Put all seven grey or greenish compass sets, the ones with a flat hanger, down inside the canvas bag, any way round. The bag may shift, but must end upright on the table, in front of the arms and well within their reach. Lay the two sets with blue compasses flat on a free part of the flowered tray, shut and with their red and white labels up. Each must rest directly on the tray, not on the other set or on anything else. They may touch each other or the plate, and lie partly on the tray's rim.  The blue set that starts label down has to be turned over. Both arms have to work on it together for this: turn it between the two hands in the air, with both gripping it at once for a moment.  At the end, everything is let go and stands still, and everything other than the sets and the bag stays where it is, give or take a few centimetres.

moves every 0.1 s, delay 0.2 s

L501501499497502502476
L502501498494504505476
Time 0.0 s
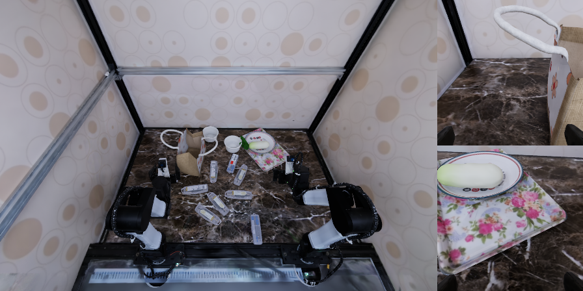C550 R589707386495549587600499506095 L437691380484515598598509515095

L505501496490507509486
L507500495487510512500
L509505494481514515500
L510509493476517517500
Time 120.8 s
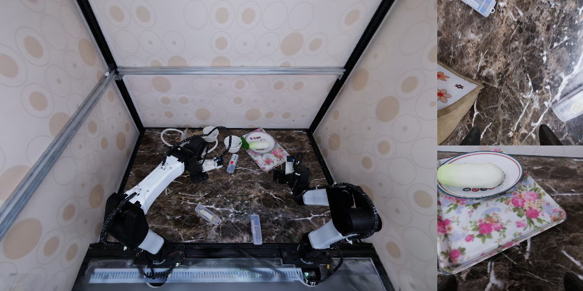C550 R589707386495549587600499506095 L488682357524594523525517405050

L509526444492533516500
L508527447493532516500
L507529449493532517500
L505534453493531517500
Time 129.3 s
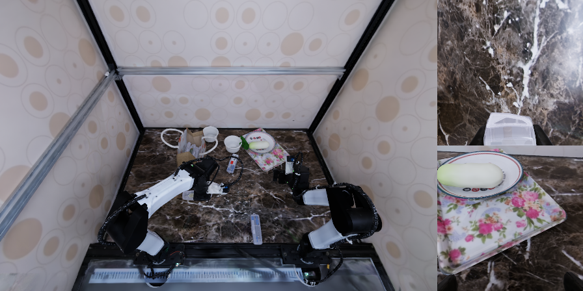C550 R589707386495549587600499506095 L490697344516598513502513401037

L484447559513467481490
L484445562514467481490
L484446566515467480490
L483447569515467481490
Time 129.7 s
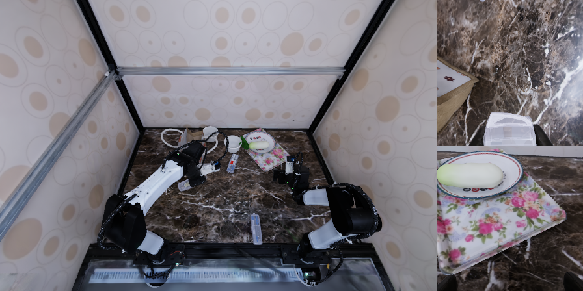C550 R589707386495549587600499506095 L483685359522593528537518409037

L483449573515467480490
L482449576516467480490
L481448579517467480490
L480448581517467480490
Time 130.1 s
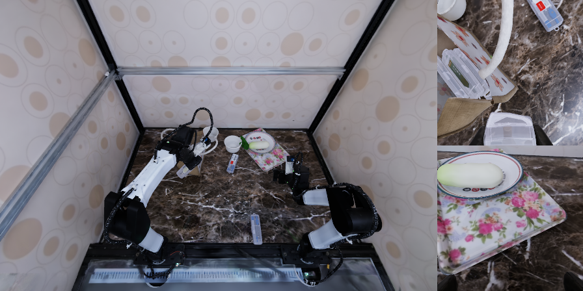C550 R589707386495549587600499506095 L477674378524586545568518429037

L480450582518466481490
L479453582518466481490
L481460572516469484490
L482464564515471486490
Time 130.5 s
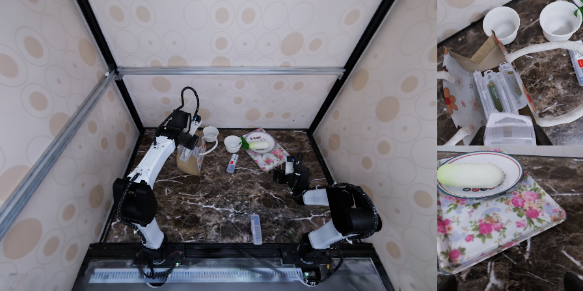C550 R589707386495549587600499506095 L472665400521577560588511455037

L485469548513477490490
L487472537512482492490
L488474524510488495490
L489474518510491497490
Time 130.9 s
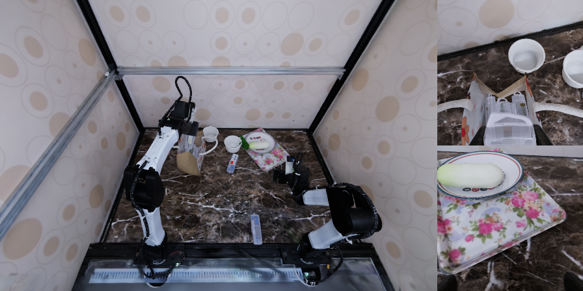C550 R589707386495549587600499506095 L470662416514572568597503477037

L490474515510494498490
L491475514509495499490
L491476513509496499490
L491476513509496499490
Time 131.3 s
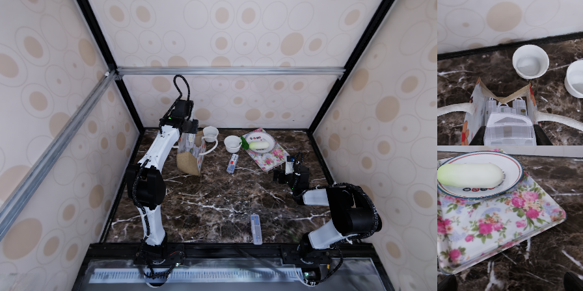C550 R589707386495549587600499506095 L469661418512571569598500483037

L491478512509496499490
L491478512509496500490
L491478512509496500490
L491478512509496500490
L492478512509496499490
L492478512509496499490
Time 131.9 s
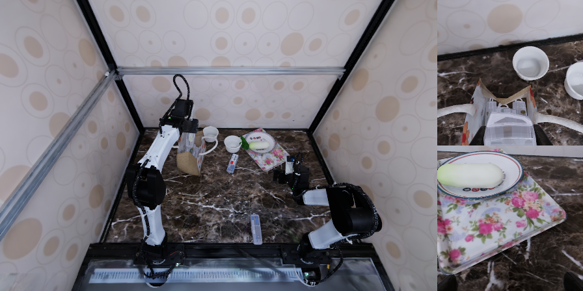C550 R589707386495549587600499506095 L469661419512571570599500483037

L492478512509496499490
L492478512509497500490
L492478512509497500490
L492480511508497500490
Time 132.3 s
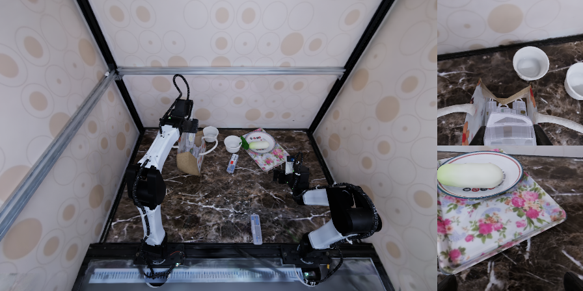C550 R589707386495549587600499506095 L469660419512570570599500484037

L493481510507497500490
L493481509507497500490
L493481509507498500490
L493483509507498500490
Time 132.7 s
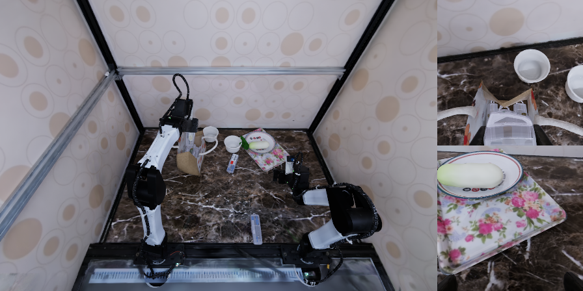C550 R589707386495549587600499506095 L469660420511569571599500484037

L494483509506498500490
L494483508506498500490
L494483508506498500490
L494485508506498500490
L494485508506498500490
